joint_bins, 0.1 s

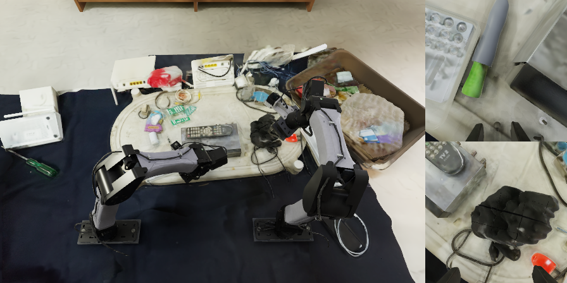R joints -9 87 76 -61 -21 -51, 337 -296 171, 33 33 -89, 71 -71 0, 67. L joints -62 117 80 -58 -24 -104, 231 36 25, 33 28 -90, 65 -76 1, 26. Camera -115 -49 916, 46 -1 -89, -1 -100 1

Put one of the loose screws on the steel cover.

128 128 128 128 128 128 189 128 128 128 128 128 128 75
